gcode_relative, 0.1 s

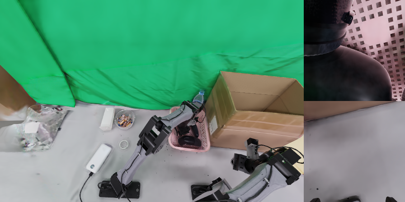R 110 -339 153, 33 -9 -94, -29 -96 -1, 67. L 329 -80 45, 6 11 -99, -92 -38 -10, 65. Camera -66 78 817, 63 1 -78, 4 -100 1

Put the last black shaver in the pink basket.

T1 G91 G1 X-0.1 Y-0.2 Z-0.5 A0.0 B0.0 C0.0 S67.6
T2 G91 G1 X-0.2 Y-0.2 Z2.3 A0.0 B0.0 C0.0 S64.9
